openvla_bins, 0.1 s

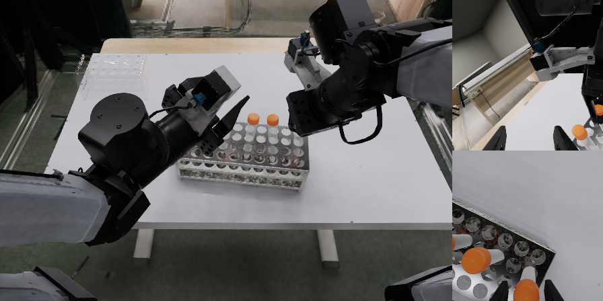R 132 -49 553, -17 20 96, 94 -25 22, 34. L 8 -90 475, 69 -62 38, 66 75 3, 45. Camera 549, 0 -59 -81

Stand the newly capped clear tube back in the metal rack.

128 128 128 128 128 128 93 128 128 128 128 128 128 121
